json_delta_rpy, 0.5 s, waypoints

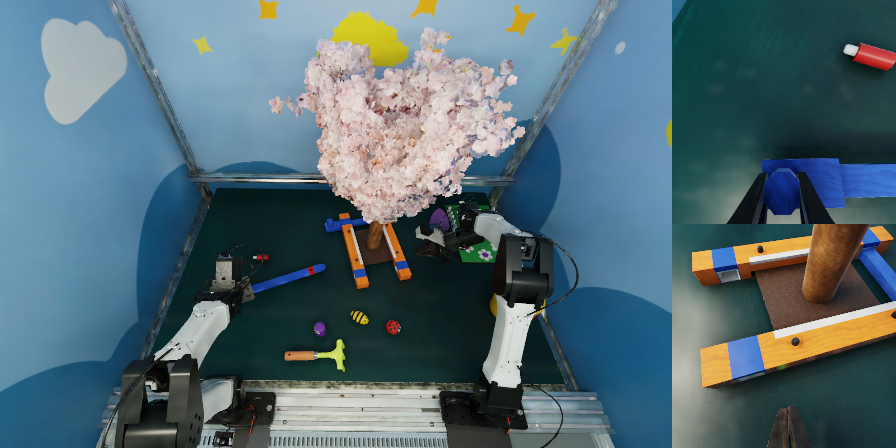R 436 -218 54, 9 74 -66, 100 -9 3, 0. L 291 353 64, 56 24 -79, 38 -92 -2, 20. Camera -126 62 870, 64 0 -77, 1 -100 1

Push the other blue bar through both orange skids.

{"right": {"position": {"x": -1.3, "y": 13.3, "z": -15.3}, "rotation": {"roll": 7.2, "pitch": 1.7, "yaw": 6.6}}, "left": {"position": {"x": 15.8, "y": -56.4, "z": 5.8}, "rotation": {"roll": 1.7, "pitch": -6.9, "yaw": -9.4}, "grip": 0.00}}
